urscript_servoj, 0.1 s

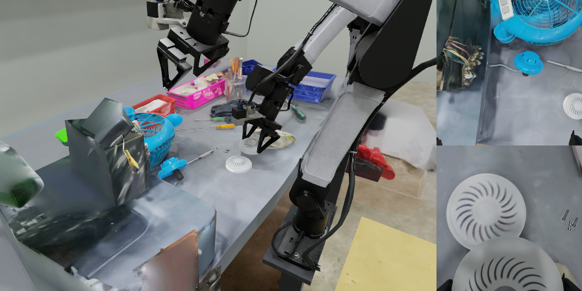R joints 50 97 53 -18 -3 -6, 237 39 50, 25 39 -89, 84 -54 0, 75. L joints 13 76 99 -84 6 11, 272 308 326, 49 1 -87, 2 -100 0, 92. Camera -57 726 494, 44 -73 -52, -86 -52 0
servoj([0.8673, 1.6997, 0.9210, -0.3211, -0.0530, -0.1114]) # right
rq_move(46) # right
servoj([0.2311, 1.3330, 1.7258, -1.4689, 0.1077, 0.1952]) # left
rq_move(0) # left

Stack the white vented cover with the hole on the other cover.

servoj([0.8975, 1.6679, 0.9022, -0.2619, -0.0264, -0.0417]) # right
rq_move(81) # right
